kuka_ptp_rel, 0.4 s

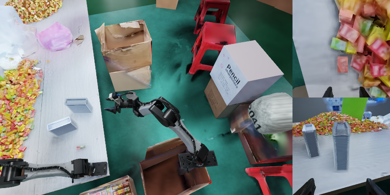R joints 45 146 89 55 -40 0, 368 207 99, 9 100 -3, 100 -9 -2, 70. L joints 99 132 108 -48 3 8, -72 823 46, 0 30 -95, 100 1 0, 35. Camera -146 -20 990, 52 -3 -86, -9 -100 -2

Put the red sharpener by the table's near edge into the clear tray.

R: GRIP(70.4)
L: PTP_REL {A1 0.04, A2 -0.01, A3 -0.11, A4 0.15, A5 0.03, A6 0.06}
L: GRIP(35.6)
